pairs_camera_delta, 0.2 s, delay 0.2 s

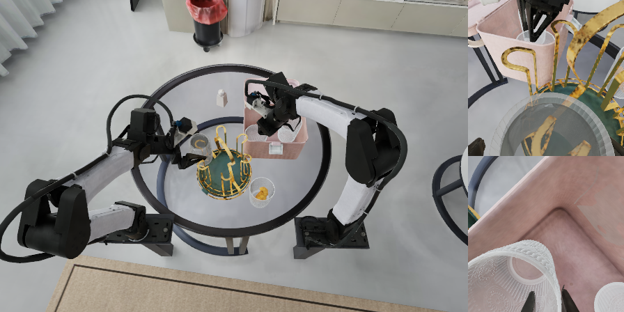R 101 -91 896, -32 27 91, 68 -61 41, 19. L -112 -33 807, 86 0 50, 28 84 -47, 91. Camera 833, 1 -49 -87

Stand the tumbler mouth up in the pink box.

R: position x=-6 y=-27 z=-50 rotation rx=+5.7 ry=-2.8 rz=+3.4 grip=-1 | L: position x=+1 y=+1 z=+0 rotation rx=-0.1 ry=+0.2 rz=+0.1 grip=-62
